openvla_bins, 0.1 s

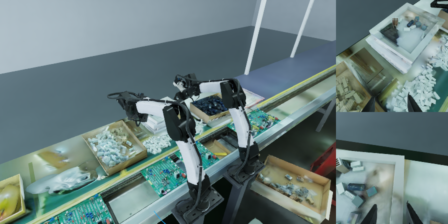R 63 -97 1343, -54 20 82, 71 -42 57, 37. L -145 26 1092, 11 14 98, 99 9 -13, 42. Camera 824, 0 -83 -56

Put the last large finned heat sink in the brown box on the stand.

108 129 126 132 114 121 105 128 128 128 128 128 128 115
